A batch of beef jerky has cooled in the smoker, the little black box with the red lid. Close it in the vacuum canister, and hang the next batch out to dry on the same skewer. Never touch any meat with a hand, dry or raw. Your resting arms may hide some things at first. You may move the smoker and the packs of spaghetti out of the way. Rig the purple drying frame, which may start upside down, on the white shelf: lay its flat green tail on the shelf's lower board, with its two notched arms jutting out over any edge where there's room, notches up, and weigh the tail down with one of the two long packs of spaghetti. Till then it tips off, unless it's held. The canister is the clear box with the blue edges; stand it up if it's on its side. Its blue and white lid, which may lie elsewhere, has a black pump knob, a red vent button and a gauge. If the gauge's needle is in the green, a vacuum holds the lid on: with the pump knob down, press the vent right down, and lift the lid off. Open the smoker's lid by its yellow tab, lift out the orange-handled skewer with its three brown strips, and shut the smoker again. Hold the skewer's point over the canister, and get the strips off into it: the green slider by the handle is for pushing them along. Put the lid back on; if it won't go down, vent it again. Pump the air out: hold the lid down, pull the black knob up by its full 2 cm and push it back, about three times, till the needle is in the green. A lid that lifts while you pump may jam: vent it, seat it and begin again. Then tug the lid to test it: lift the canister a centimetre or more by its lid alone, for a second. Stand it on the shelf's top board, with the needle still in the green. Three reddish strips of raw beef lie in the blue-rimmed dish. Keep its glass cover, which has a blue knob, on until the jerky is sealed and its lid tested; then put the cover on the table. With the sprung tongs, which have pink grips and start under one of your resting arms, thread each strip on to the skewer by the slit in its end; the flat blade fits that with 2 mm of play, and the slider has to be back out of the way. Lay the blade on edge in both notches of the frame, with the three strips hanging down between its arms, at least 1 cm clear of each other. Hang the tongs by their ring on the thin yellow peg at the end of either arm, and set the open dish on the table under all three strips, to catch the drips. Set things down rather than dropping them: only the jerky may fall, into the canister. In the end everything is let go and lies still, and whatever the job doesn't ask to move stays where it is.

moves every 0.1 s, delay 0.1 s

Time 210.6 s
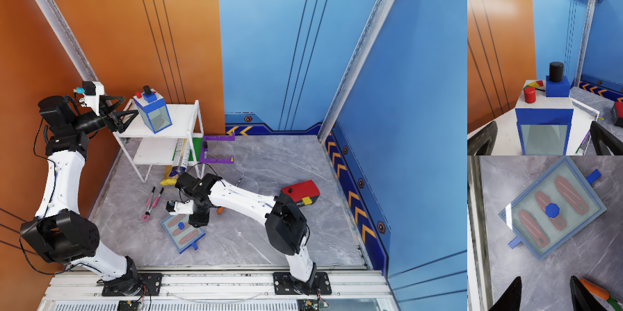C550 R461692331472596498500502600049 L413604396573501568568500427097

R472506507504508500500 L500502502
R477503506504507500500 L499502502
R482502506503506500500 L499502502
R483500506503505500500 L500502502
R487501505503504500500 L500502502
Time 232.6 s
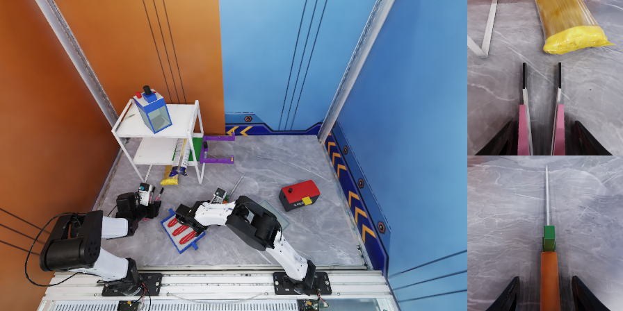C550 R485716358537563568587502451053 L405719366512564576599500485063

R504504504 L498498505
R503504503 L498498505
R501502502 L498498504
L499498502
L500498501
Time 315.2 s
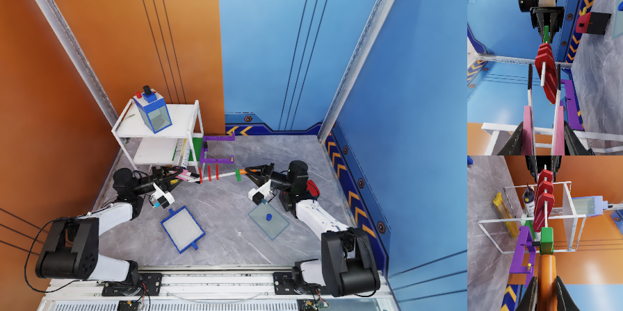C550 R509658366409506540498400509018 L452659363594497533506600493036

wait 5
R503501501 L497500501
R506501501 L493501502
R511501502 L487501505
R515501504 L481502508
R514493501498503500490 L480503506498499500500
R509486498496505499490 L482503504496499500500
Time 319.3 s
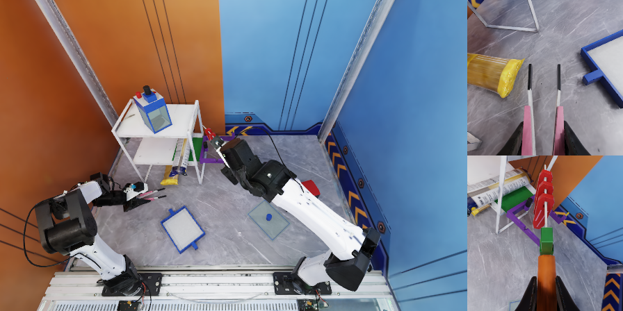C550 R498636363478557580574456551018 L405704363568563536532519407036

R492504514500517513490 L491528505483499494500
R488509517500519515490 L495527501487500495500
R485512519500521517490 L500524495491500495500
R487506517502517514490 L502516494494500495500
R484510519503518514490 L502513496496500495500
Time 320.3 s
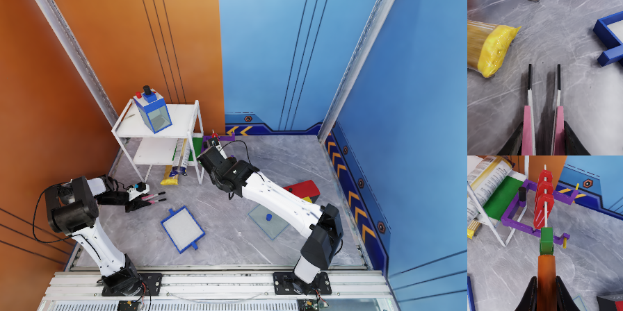C550 R488654371492563577595481525018 L401716366569566529533507406036

R486515519505515511490 L505506492495500495500
R486518519505514511490 L505505492495500495500
R487518519505514510490 L505504492495500495500
R491511515505511507490 L504501494497500496500
R492510513505510506490 L504500495498500496500
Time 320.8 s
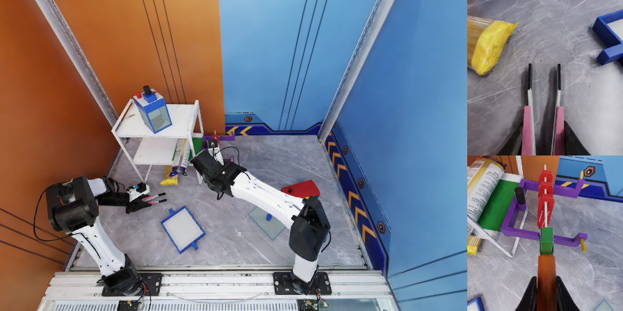C550 R483663375495562578599493512018 L402718366570566527533503406036

R493508512505509505490 L503499497499500497500
R494507512506509505490 L503499498
R495506511505508503490 L502499499
R496504510505507502490
R497504509505506501490
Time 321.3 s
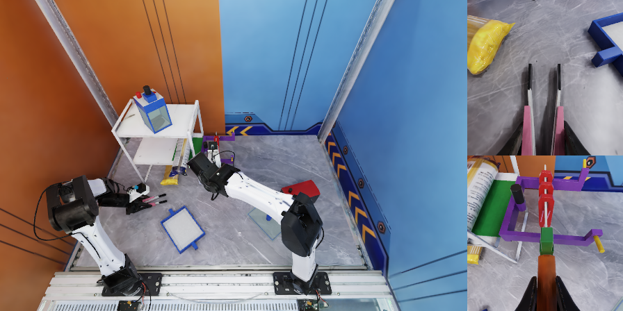C550 R481668378497562578600499505018 L402718364572565526534500406036

R497502510505506502490
R497501509505506501490
R497502509505506501490
R497502509505506501490
R498498508506505501490
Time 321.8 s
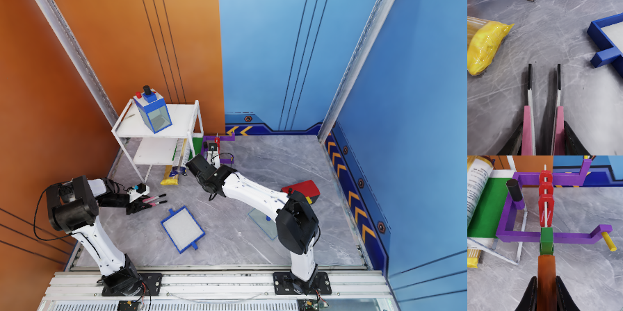C550 R479671379498563578600501501018 L403718364572564526533501406036

R499495507506504500490
R499494507506504499490
R500495506505503499490
R500496506505503499490
R500495506505503499490
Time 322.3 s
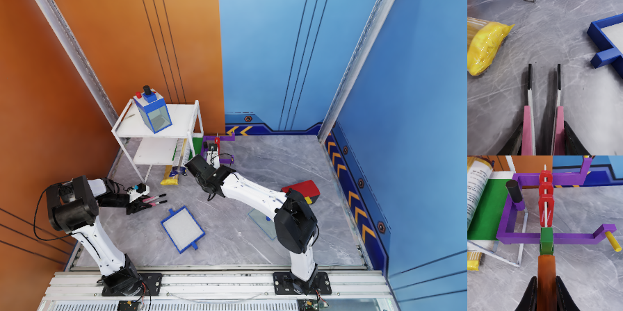C550 R479672379498562579600503500018 L403718364572564526533501406036

R500496505504503499490
R500498503503502499490
R500497502
R500495502
R500496501
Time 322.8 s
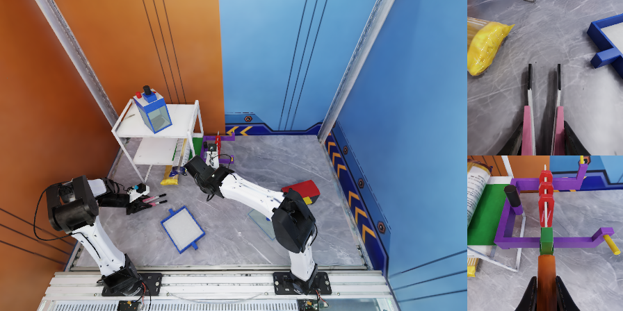C550 R479672381501559581600501497018 L403718364572564526533501406036

R500497500
R500497500
R500497500
R500497500
R500497500
R500497500
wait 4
R501504500 L500500500500500500526
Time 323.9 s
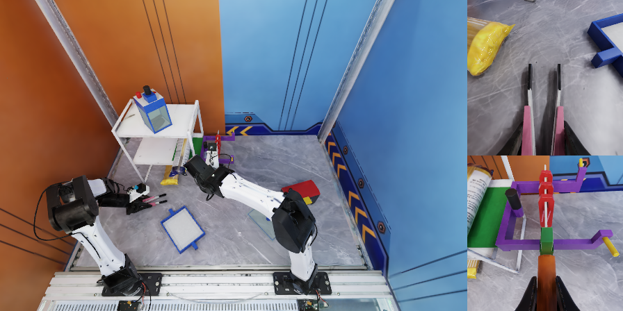C550 R479671381501558581600502497018 L403718364572564526533501406036

R502509501 L500500500500500500526
R502512500 L495495499500500500515
R501516500499500499490 L490490497
R502518498 L485484496
R502517498 L483481496
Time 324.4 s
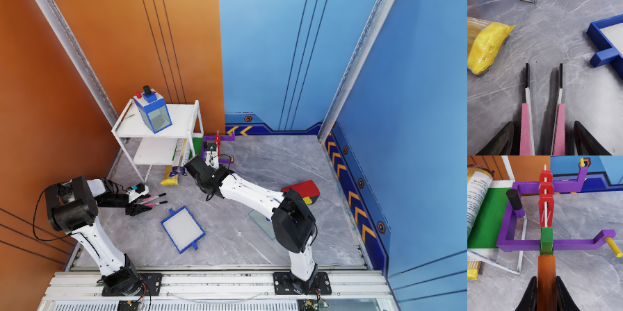C550 R478671381501557582600503497018 L401717364572564527534501406062

R502518498 L486480495
R503518498 L490482493
R502517498 L492484493
R503518498 L492485494
R503519498 L492486495
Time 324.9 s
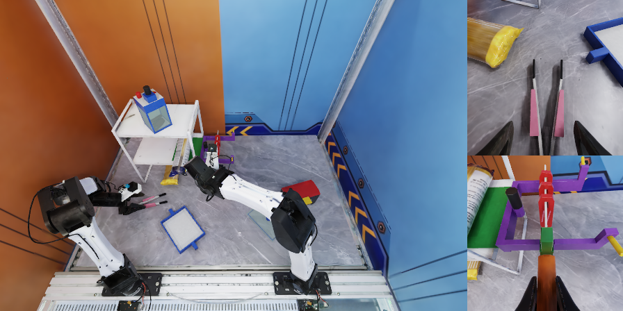C550 R478672381500557582600503497018 L397713363573563527535501406062

R503519498498500497490 L492487495
R502519498 L492487495
R502518498 L493487496
R503519498498500497490 L494489496
R504519498498500497490 L496492496499502502500
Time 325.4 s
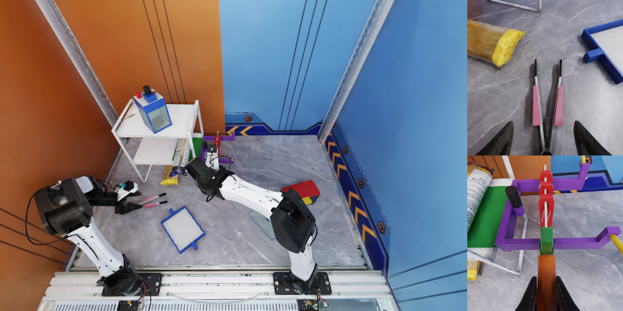C550 R478673381500557582600504497018 L394710363573562528535501406062

R504518498498500497490 L497493497499502503500
R503516498498500497490 L497494497499501503500
R503515499498500497490 L497495497499501503500
R503513499 L497495497499501503500
R502511499 L497495497499501503500
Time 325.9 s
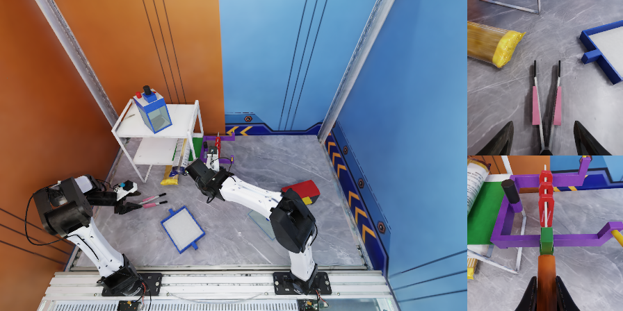C550 R479675381501558582600503497018 L394709362574562527534500406062

R500508499 L497497498
R500507499 L498499498
R500506500
R499505499
hold
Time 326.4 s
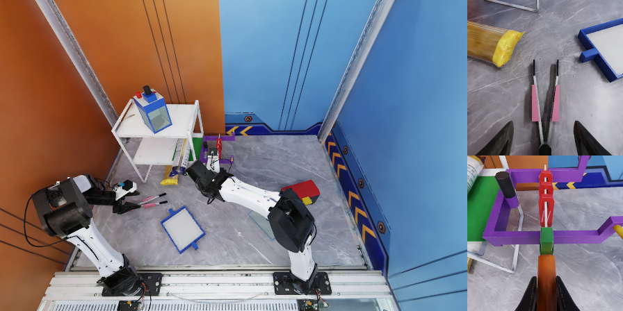C550 R479678381502558581600501497018 L394708362572564526533501406062

R499498499
hold
hold
R499498499
R499498499
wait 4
R499498500500500501535 L500499501499496499500
R499498500500500501535 L501498501497493498500
R500493492500500501528 L502496502494486497500
R501487485 L503495502492480496500
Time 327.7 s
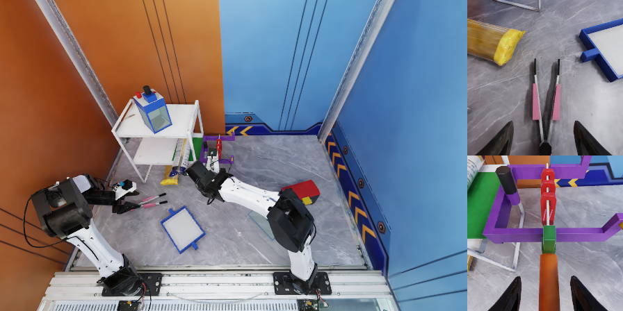C550 R479678381501559581600501498050 L393707362571564527536500407062

R502478474501500500500 L504495503490477495500
R502469465501500500500 L503494505490475494500
R504467470 L502496507493480494500
R506470474501500500500 L502497507492479494500
R506475477501498499500 L503497508492477494500
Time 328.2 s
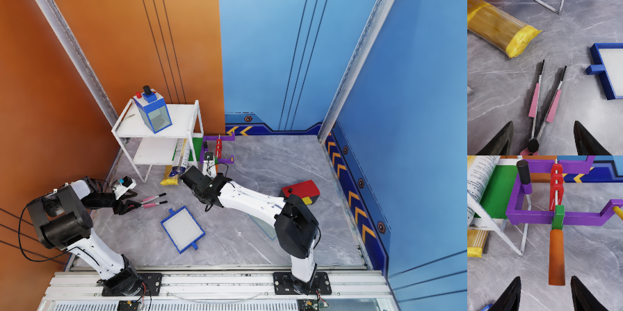C550 R476674371497561579600501503051 L394705361565567537557489419062

R503477471500495499496 L504496507491474493500
R499476464499492499500 L503494508490473494500
R497483457497489498493 L502496510491475494500
R497492455495487497495 L501499509491478495500
R498500454495486495500 L500502508491479496500
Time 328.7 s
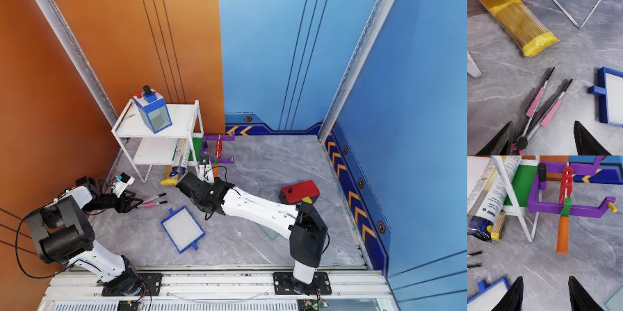C550 R474666359489563577599502513045 L395702361557567547577476441062

R499510454494486494500 L499502507492480497500
R498515455494486494500 L499502507492481498500
R497518456495486495500 L498501507493481498500
R497522459495487496493 L498501507493481498500
R497525461496488497493 L499502507493481498500
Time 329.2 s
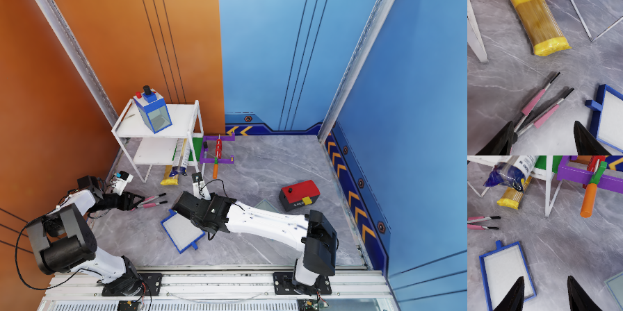C550 R470671341478570568595499532042 L396701362550570551586466462062

R495525464497488498500 L498501507493481499500
R496515477499492500500 L497502507496485500500
R495515479499493501500 L497502507496485500500
R493517479499493502500 L497503507496484500500
R493525473498491501500 L498502507495483499500
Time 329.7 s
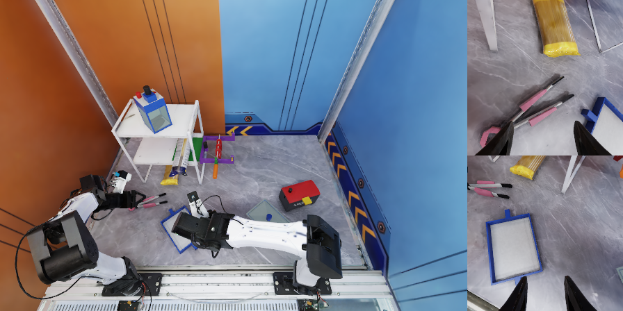C550 R469681328472575561589497545037 L397700362542574553590461482062

R494518479499493501500 L497501508497486500500
R494519481499493502500 L496501508497486500500
R493522481499493502500 L496501508496484500500
R493532476499491501500 L498501508496483500500
R494523482499494501500 L497501508498486501500
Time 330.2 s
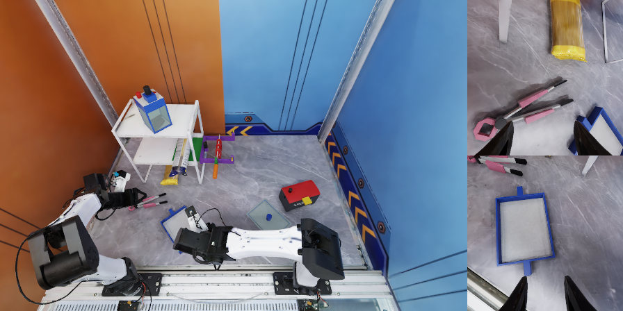C550 R467691319467577554584498554037 L397700362536577552591458501062

R493525483499494501500 L496501508497485501500
R492528484499494501500 L496501508496484500500
R494535482499494499500 L496500508496483500500
R496530486500495498500 L496499508498486501500
R496524490500496499500 L495499508497483501500
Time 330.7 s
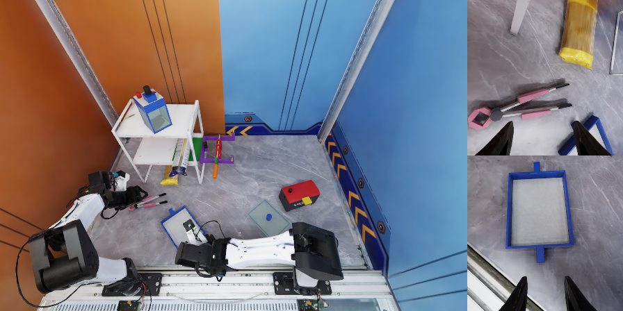C550 R465700311462579549579500561037 L398700362529581551588457519062

R497519492500497500500 L496498508495479500500
R498517495 L497498508497482500500
R501514497 L496497509496480500500
R502511499 L495496510495477499500
R503509500 L496496510493474499500
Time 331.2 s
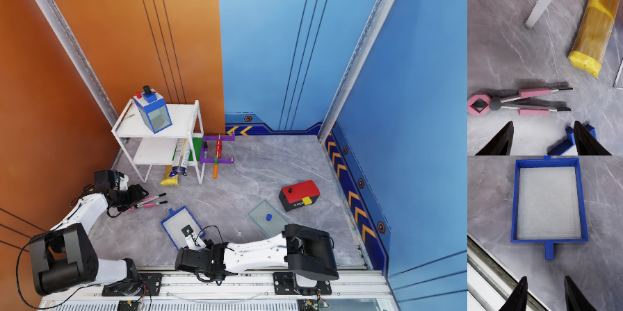C550 R463704309460579546577502564037 L399701361521585548582458539062

R503509500 L495494511493472499500
R504509500502500498500 L494496511492470499500
R503508500502500498500 L494499510491469498500
R503505501 L494502509490469498500
R501501502 L495504507489469498500
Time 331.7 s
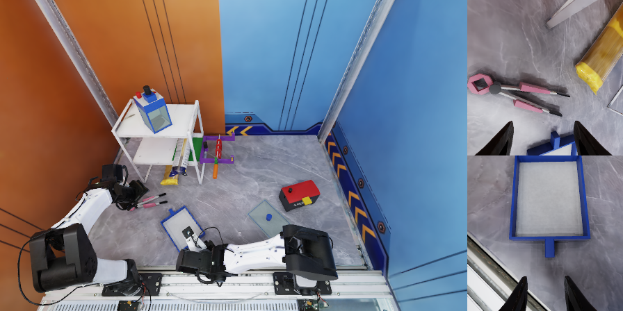C550 R464706308460579546577501564037 L400699362511590542565461565062

R500499503 L495504507489470498500
R500499502 L496504506489470498500
L496505506490470499500
L497506505489470499500
L497506504489470499500
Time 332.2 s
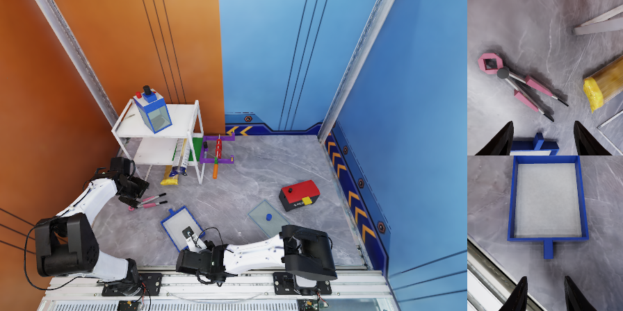C550 R464706308460579547577500564037 L400700363504595531538470587062

L497507504489470499500
L497507503489471499500
L498508502488471499500
L498509501488471499500
L499509501488472499500
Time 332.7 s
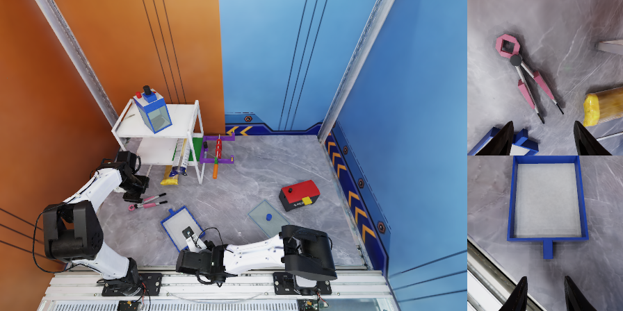C550 R464706308460579548577500564037 L401700364501598518507482598062

L500510499488472500500
L500510499487472500500
L500510499488476500500
L499510498490479500500
L499509497492486501500
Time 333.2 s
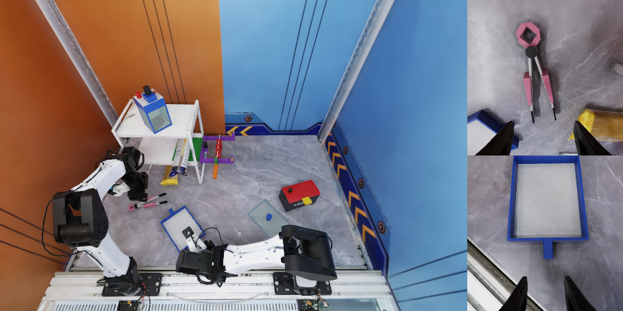C550 R464706308460579548577500564037 L401701365502600506477495597062

L499508497494491502500
L499507499496494502500
L499508500497496502500
L499508501497497502500
L499508501498498502500
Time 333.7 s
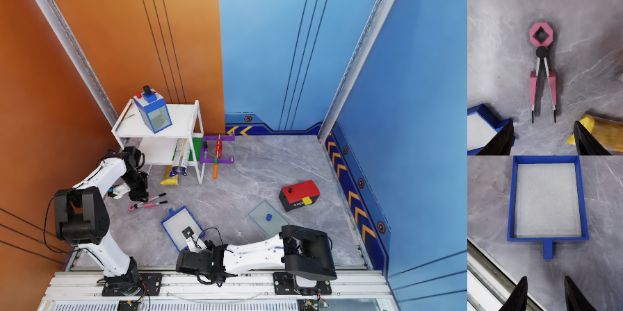C550 R464706308460579548577500564037 L402702364502600502469499595062

L499507501498499502500
L499504501
L499502501
L499501502
L499500502
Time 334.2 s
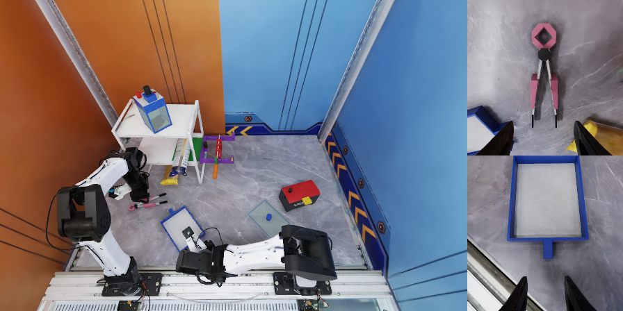C550 R464706308460579548577500564037 L402703364501600500467501594062

hold
hold
hold
R498504503 L500505501
R496509506 L500511501
R493516511 L500521500
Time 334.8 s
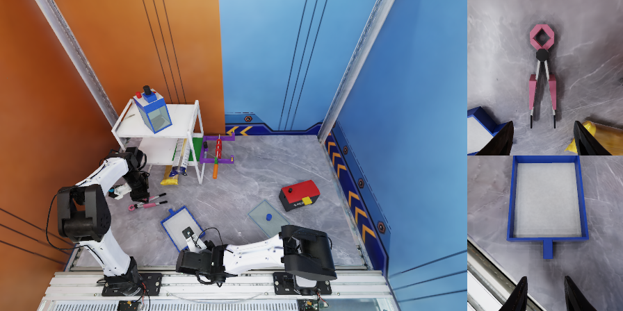C550 R464707308461579548577500564037 L401704365501600501467499594062

R489517513 L500528497
R489515515 L501530495
R489512513 L500526496
R489509510499499503500 L500520498
R490507509499499503500 L500517497
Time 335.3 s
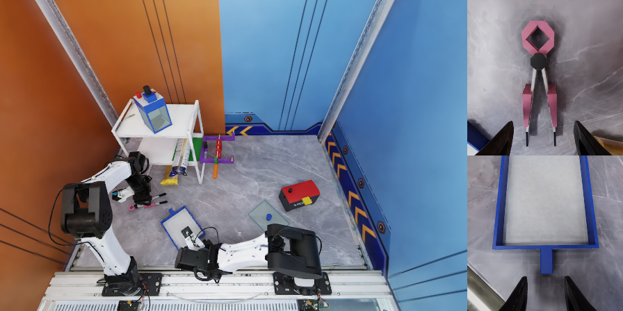C550 R462714312463580548577498564037 L401711365501600501467500594062

R491506508 L500516496
R491504508500500503500 L501515495
R491503507500500503500 L501515495
R491503508500500503500 L501515494
R491502508499500503500 L501514494
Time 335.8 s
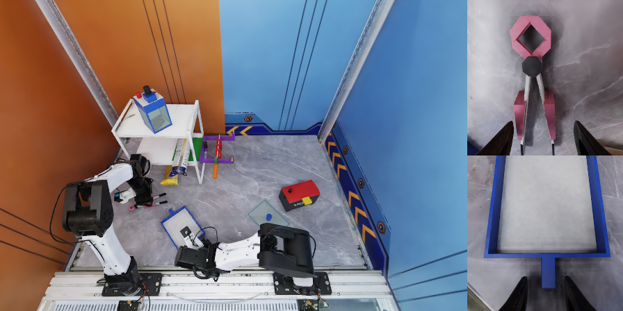C550 R461718313463580548576497564037 L401715366500600502467498594062

R492500507499500503500 L501512493
R493498506499500503500 L501509493
R494498505 L501507493
R494497504 L501506492
R494498504 L501506492
